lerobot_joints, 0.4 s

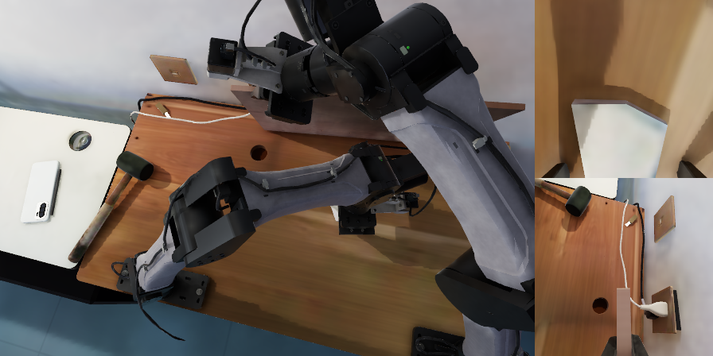R joints 48 124 148 -71 -19 -45, 312 123 311, 18 69 -70, 95 6 30, 9. L joints -58 130 103 -62 1 19, 234 -62 14, 0 -2 -100, -98 -22 0, 75. Camera 54 7 712, 30 17 -94, 22 -97 -11
{"right_j1.pos": 48.0, "right_j2.pos": 124.0, "right_j3.pos": 147.5, "right_j4.pos": -70.6, "right_j5.pos": -19.0, "right_j6.pos": -45.2, "right_grip.pos": 10, "left_j1.pos": -58.2, "left_j2.pos": 130.0, "left_j3.pos": 103.2, "left_j4.pos": -61.6, "left_j5.pos": 0.9, "left_j6.pos": 19.3, "left_grip.pos": 81}

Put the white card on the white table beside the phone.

{"right_j1.pos": 48.0, "right_j2.pos": 124.0, "right_j3.pos": 147.5, "right_j4.pos": -70.6, "right_j5.pos": -19.0, "right_j6.pos": -45.2, "right_grip.pos": 6, "left_j1.pos": -58.2, "left_j2.pos": 130.0, "left_j3.pos": 103.2, "left_j4.pos": -61.6, "left_j5.pos": 0.9, "left_j6.pos": 19.3, "left_grip.pos": 38}
